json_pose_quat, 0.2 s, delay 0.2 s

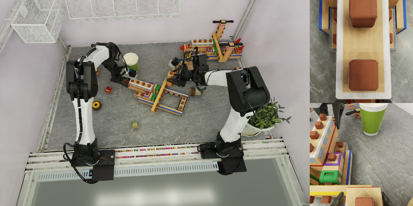R 388 -92 100, 36 80 -49, 91 -42 -2, 45. L 394 144 53, -22 -46 -86, -91 42 1, 31. Camera -163 7 844, 47 -1 -88, -6 -100 -2
{"right": {"position": [0.388, -0.092, 0.100], "rotation": [0.280, -0.730, -0.458, -0.422], "gripper": 0.045}, "left": {"position": [0.394, 0.144, 0.053], "rotation": [0.221, 0.520, -0.813, 0.138], "gripper": 0.031}}

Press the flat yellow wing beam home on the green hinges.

{"right": {"position": [0.376, -0.122, 0.119], "rotation": [0.277, -0.729, -0.460, -0.425], "gripper": 0.046}, "left": {"gripper": 0.000}}
